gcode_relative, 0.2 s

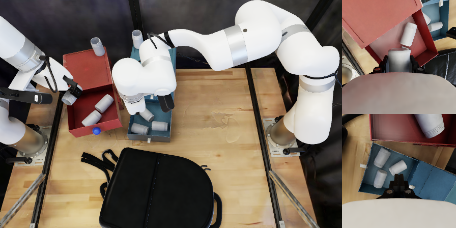R 64 71 215, 22 10 -97, 93 27 24, 0. L 80 272 286, -2 -27 -96, -32 -91 27, 40. Camera -328 -54 946, 43 -1 -90, -4 -100 -1

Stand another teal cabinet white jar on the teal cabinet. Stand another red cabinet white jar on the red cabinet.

T1 G91 G1 X-2.1 Y-0.5 Z-1.0 A-0.1 B0.2 C-0.2 S0.0
T2 G91 G1 X0.0 Y0.0 Z0.0 A0.0 B0.0 C0.0 S0.0
